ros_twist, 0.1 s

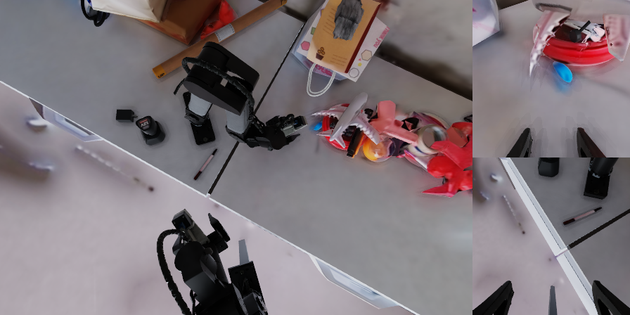R -72 -38 179, -17 62 -77, 97 26 0, 81. L 308 173 18, 88 6 -47, 3 -100 -7, 45. Camera 47 3 812, 5 16 -99, 96 -28 0

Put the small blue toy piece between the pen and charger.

right_twist: {linear: {x: 0.000, y: 0.000, z: 0.000}, angular: {x: 0.00, y: 0.00, z: 0.00}}
right_gripper: {position: 0.082}
left_twist: {linear: {x: 0.038, y: -0.001, z: -0.012}, angular: {x: 0.00, y: 0.03, z: 0.01}}
left_gripper: {position: 0.045}
